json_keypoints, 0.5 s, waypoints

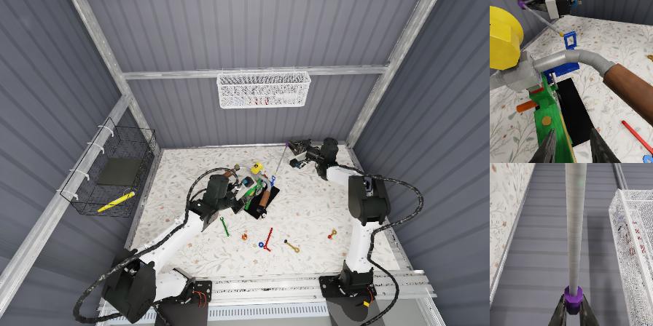R 556 -149 216, 61 79 -2, 0 2 100, 13. L 300 53 198, 50 -71 -50, -86 -50 -14, 34. Camera -118 74 898, 64 -1 -77, -3 -100 -1
{"right": {"points": [482.6, -243.9, 217.5, 555.7, -149.0, 198.9, 555.6, -148.3, 232.1]}, "left": {"points": [240.2, 138.8, 257.8, 276.6, 40.0, 194.2, 322.8, 67.0, 201.6]}}

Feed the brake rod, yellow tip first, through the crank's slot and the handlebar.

{"right": {"points": [476.5, -240.1, 222.4, 550.8, -145.9, 211.9, 550.4, -145.4, 231.9]}, "left": {"points": [240.2, 138.8, 257.8, 276.4, 39.9, 194.2, 323.0, 67.1, 201.7]}}
